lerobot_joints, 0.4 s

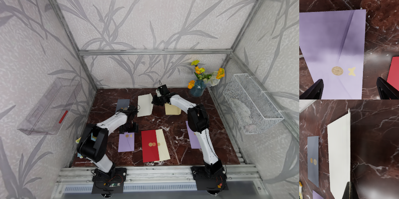R joints 28 138 114 -28 -20 39, 513 27 67, 36 57 -74, 3 -80 -60, 1. L joints -23 94 59 -54 -1 -26, 260 198 47, 3 1 -100, 4 -100 -1, 84. Camera -120 60 886, 63 -1 -78, -2 -100 0
{"right_j1.pos": 28.0, "right_j2.pos": 138.2, "right_j3.pos": 114.0, "right_j4.pos": -28.3, "right_j5.pos": -19.5, "right_j6.pos": 39.2, "right_grip.pos": 2, "left_j1.pos": -22.7, "left_j2.pos": 94.2, "left_j3.pos": 59.3, "left_j4.pos": -53.6, "left_j5.pos": -1.3, "left_j6.pos": -25.6, "left_grip.pos": 89}

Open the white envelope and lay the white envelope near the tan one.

{"right_j1.pos": 26.2, "right_j2.pos": 141.1, "right_j3.pos": 112.5, "right_j4.pos": -24.5, "right_j5.pos": -20.0, "right_j6.pos": 40.2, "right_grip.pos": 0, "left_j1.pos": -22.6, "left_j2.pos": 93.4, "left_j3.pos": 58.7, "left_j4.pos": -55.9, "left_j5.pos": -1.0, "left_j6.pos": -26.1, "left_grip.pos": 90}
